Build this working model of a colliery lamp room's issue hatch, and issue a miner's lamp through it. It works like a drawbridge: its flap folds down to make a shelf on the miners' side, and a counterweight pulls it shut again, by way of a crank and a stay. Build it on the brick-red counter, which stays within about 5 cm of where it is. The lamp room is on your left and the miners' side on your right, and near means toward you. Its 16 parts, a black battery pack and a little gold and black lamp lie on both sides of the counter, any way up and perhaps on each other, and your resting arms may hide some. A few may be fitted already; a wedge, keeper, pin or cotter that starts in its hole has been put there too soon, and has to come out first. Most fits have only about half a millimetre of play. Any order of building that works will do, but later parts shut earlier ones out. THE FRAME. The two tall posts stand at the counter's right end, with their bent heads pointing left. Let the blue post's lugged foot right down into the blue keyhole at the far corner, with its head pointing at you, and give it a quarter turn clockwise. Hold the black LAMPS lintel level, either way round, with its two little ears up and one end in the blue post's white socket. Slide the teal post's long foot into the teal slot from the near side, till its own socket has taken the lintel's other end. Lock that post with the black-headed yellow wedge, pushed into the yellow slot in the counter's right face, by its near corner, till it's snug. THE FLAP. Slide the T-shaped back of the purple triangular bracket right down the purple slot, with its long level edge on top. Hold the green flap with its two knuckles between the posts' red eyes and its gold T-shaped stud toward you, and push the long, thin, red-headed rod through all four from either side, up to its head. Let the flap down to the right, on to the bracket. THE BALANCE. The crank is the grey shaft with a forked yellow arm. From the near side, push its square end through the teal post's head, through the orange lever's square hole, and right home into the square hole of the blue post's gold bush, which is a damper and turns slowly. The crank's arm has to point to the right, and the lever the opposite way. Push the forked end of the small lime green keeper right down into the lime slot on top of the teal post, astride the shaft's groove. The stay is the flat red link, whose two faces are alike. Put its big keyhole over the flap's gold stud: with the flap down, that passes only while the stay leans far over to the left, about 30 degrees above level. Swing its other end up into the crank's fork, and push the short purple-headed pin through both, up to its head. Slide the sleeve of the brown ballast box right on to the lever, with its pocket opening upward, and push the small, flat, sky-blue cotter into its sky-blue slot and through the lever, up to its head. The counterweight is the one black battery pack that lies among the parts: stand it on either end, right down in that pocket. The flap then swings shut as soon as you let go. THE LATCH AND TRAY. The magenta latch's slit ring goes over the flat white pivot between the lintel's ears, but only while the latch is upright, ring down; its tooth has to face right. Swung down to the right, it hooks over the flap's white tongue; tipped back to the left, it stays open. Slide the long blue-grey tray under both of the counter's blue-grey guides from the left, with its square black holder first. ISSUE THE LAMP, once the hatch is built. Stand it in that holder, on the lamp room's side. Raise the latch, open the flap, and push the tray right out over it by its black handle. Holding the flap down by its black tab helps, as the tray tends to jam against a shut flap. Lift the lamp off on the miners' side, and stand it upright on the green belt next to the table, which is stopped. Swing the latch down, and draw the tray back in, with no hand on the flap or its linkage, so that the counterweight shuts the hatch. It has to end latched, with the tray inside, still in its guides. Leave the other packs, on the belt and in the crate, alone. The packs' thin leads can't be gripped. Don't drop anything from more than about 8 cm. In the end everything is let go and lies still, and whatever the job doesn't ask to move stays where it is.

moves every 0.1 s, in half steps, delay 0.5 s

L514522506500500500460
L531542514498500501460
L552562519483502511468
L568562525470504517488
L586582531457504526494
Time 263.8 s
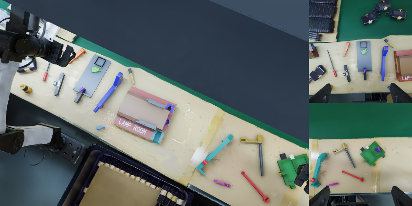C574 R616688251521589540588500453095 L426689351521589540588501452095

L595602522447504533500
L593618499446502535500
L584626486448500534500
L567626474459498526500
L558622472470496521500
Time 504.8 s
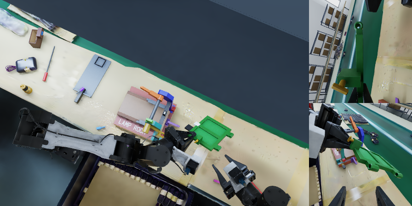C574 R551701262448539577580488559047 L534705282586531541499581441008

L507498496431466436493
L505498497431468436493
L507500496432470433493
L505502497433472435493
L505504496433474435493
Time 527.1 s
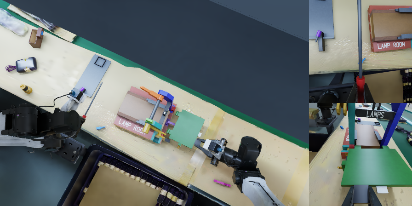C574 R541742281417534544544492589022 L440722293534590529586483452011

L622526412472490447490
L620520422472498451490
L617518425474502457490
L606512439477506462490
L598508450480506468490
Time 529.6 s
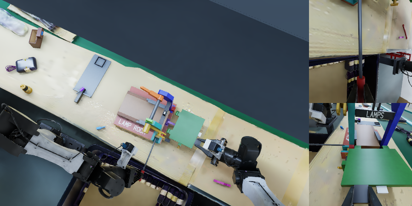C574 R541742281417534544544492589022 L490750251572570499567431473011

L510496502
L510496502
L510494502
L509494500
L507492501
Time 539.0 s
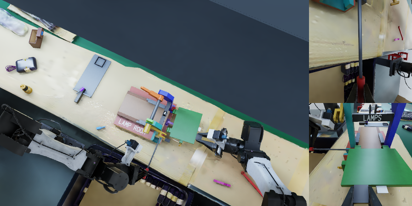C574 R542740286410532529532504595022 L494749253573568498565429472011

R490512507508512494490
R493514508505510493490
R491516509502508495490
R490520507502506495490
R492522502497506495490
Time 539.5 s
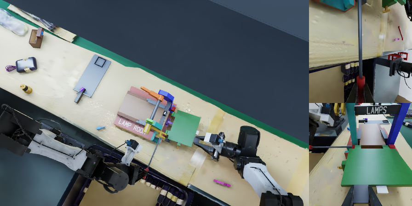C574 R539744283411533532535504593022 L494749253573568498565429472011

R496524500497506495490
R500524500496506495490
R500524500496506495490
R499524498496506495490
R499524498496504495490
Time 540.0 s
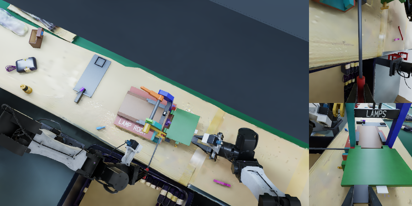C574 R538743284412532535537499593022 L494749253573568498565429472011

R499522498494504496490
R500516500
R501512497
R502506499
hold
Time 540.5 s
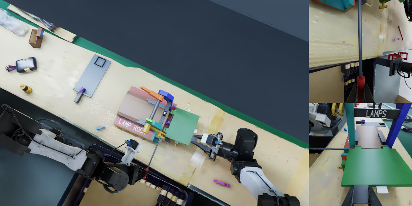C574 R538744284413533536538499592022 L494749253573568498565429472011

hold
hold
hold
R499500498
R497500499
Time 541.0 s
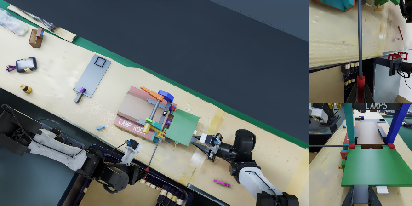C574 R538746284414535537540500592022 L494749253573568498565429472011

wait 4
R497498499 L501502497
R497498499 L499504494500504500490
L500504496
L500504496
L500504496
L500504496
L500504496
L500504496
L499504498
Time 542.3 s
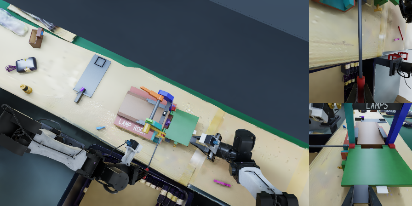C574 R537746284414535537539501592022 L494749253573568498565429472011

L497506499
L497506499
L496508502
L496508502
L496508502
L496508502
L496506502
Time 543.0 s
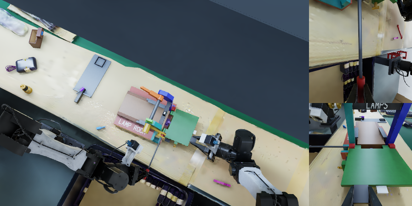C574 R537746284414535537539501592022 L494748252574567497564429471011

L498504501
hold
hold
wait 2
L499500503
L497500504501498502490
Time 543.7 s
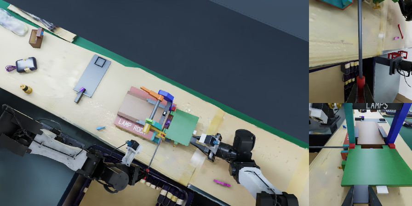C574 R537746284414535537539501592022 L494749252573568497564429470011

L497500504
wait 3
L500498504
L502498504
L504496503
L504496505
L504494505
L504494505
L504494503
L504494503
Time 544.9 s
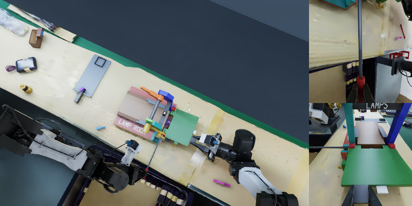C574 R537746284414535537539501592022 L493750253572569497565430470011

L504494505
L504494505
L505494506
L506494508
L507494510
L507494510
L508494512
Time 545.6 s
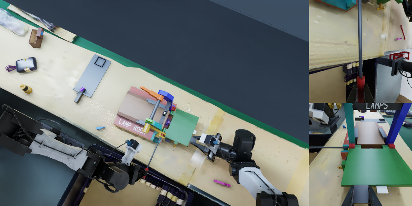C574 R537746284414535537539501592022 L493750253572569498566430471011

L509494514
L510494515
L511494517
L511492517505496496490
L511492517505496496490
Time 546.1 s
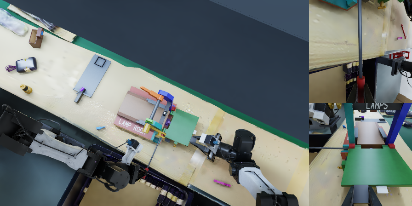C574 R537746284414535537539501592022 L493750253572570496566431471011

L511492517505496496490
L511492517505496496490
L511492517505496496490
L511492517505496496490
L511492517505494496490
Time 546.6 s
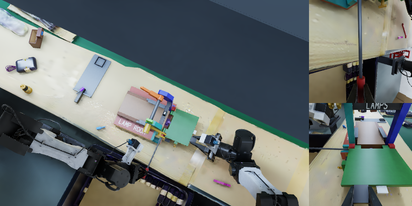C574 R537746284414535537539501592022 L493750253571570495566431471011

L510492515505494496490
L511492517505494496490
L508492512505494496490
L505492506505494496490
L504492503505494496490
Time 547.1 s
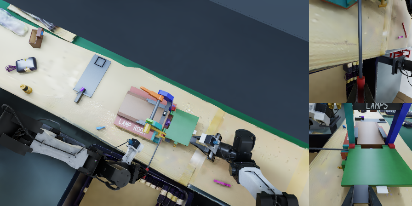C574 R537746284414535537539501592022 L493750253571570494566431470011

L501492497505494496490
L499492494505494496490
L499492489505494496490
L497494484503496496490
L495494480
L495496480
L491498473
L490500469
L489502468
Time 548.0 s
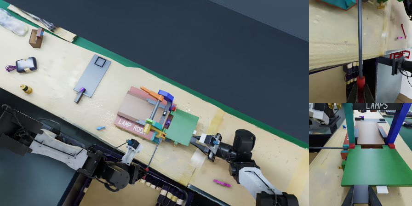C574 R537746284414535537539501592022 L493750253572569497565431470011

L491504473
L494504478
L495504480495502503490
L494504478495504503490
L495506485495504503490
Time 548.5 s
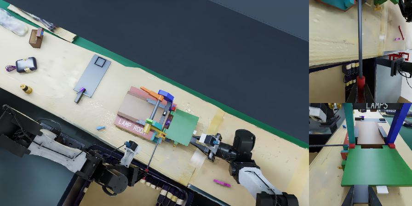C574 R537746284414535537539501592022 L493749251573568500565430470011

L498506492
L502506499
L504506503
L506504508
L506504508
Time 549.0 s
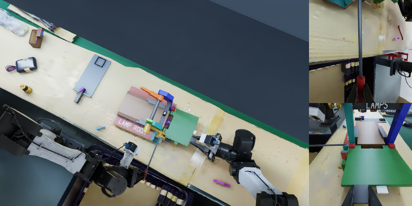C574 R537746284414535537539501592022 L493749251574568500565429471011

L503504501
L500504496500506500490
L498502492500506500490
L499502494
L499502494
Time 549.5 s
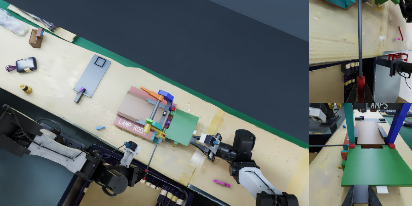C574 R537746284414535537539501592022 L493749253573568500566430472011

L499502494
L498502492
L499504494
L498504496
L497504499
L496506500
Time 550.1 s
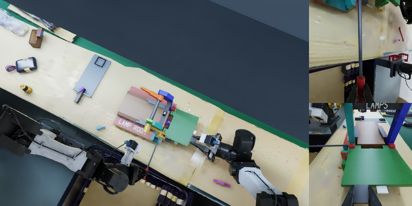C574 R537746284414535537539501592022 L494749253573568500565430472011

L496506500
L496506502
L497504504
L499504503
hold
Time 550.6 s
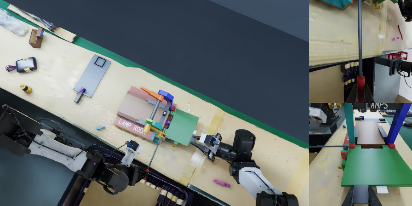C574 R537746284414535537539501592022 L494749252574568498564429471011

hold
hold
hold
hold
hold
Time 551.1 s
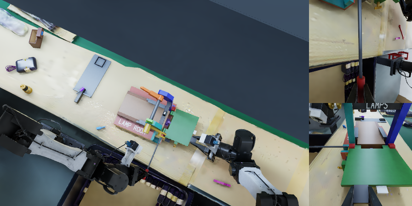C574 R537746284414535537539501592022 L493749252573568498565430471011

L501500502501502502490
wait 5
L502498504
hold
L501496502
L503496501
L504496500
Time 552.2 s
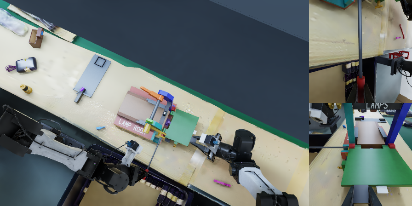C574 R537746284414535537539501592022 L493750252573569498565430470011

L505494502
L504494500
L504494500
L505494502
L505494502
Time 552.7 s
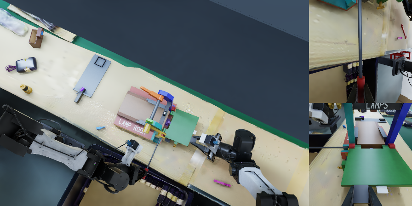C574 R537746284414535537539501592022 L493750253572569498566431470011

L506494504
L507494505
L508494507
L509494509
L508494512
L509492514
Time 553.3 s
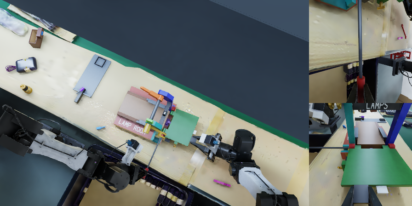C574 R537746284414535537539501592022 L493750253572570497566431469011

L510492515
L510492515500494496490
L510492515502494495490
L510492515502494495490
L510490515502494495490
